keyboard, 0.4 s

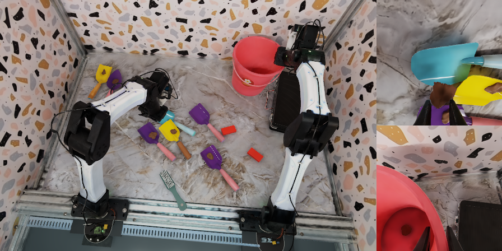R 393 685 671, 5 71 70, 99 8 -15, 19. L -119 831 469, 6 99 11, 86 1 -52, 17. Camera 891, 1 89 46, 100 -2 0

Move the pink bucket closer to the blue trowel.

R> w1 x19 L> x3
